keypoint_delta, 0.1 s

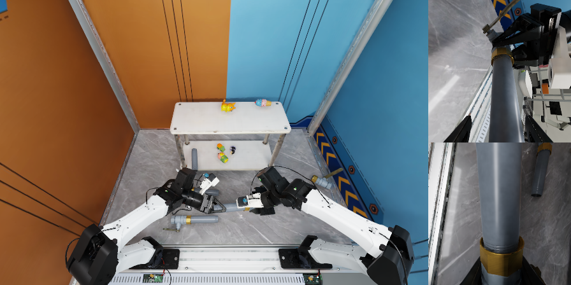R 144 743 291, -47 87 13, -13 -21 97, 41. L 17 717 269, 90 39 -17, 29 -86 -42, 61. Camera 893, -1 76 65, 100 1 0

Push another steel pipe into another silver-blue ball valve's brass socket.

R502503498498493535509511457 L498501495505488510505496515
